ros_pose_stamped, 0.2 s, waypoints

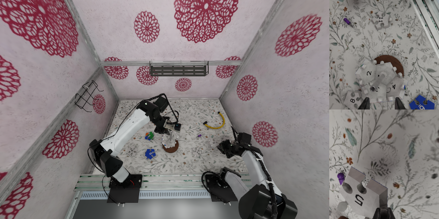R 194 -332 68, 43 21 -88, -81 -35 -48, 8. L 227 30 247, -10 -50 -86, -92 37 -11, 29. Camera -56 59 799, 64 0 -77, 0 -100 0
right_pose: {position: {x: 0.1940, y: -0.3320, z: 0.0683}, orientation: {x: -0.811, y: 0.531, z: -0.124, w: 0.213}}
right_gripper: {position: 0.0084}
left_pose: {position: {x: 0.2265, y: 0.0303, z: 0.2471}, orientation: {x: 0.527, y: -0.807, z: 0.190, w: 0.184}}
left_gripper: {position: 0.0290}

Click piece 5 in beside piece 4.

right_pose: {position: {x: 0.2099, y: -0.3040, z: 0.0928}, orientation: {x: -0.825, y: 0.493, z: -0.099, w: 0.258}}
right_gripper: {position: 0.0000}
left_pose: {position: {x: 0.2249, y: 0.0304, z: 0.2633}, orientation: {x: 0.490, y: -0.839, z: 0.212, w: 0.108}}
left_gripper: {position: 0.0295}
